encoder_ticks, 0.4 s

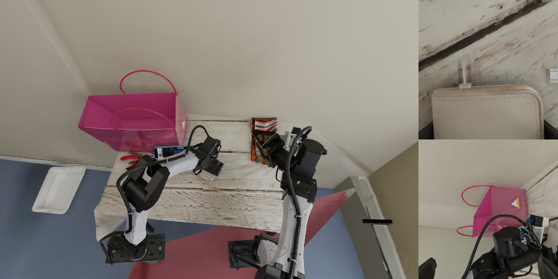R joints -25 58 55 -20 -56 55, 312 -201 323, 77 60 -21, 1 -35 -94, 92. L joints -42 116 75 -25 -1 -8, 373 -34 16, 35 -22 -91, -47 -88 3, 91. Camera -108 -47 944, 56 2 -83, 4 -100 0
1759,2709,2677,1818,1413,2672,92,1572,3369,2904,1763,2032,1953,91

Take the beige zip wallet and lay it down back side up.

1761,2711,2677,1814,1417,2680,92,1570,3275,2936,1641,2017,1976,92
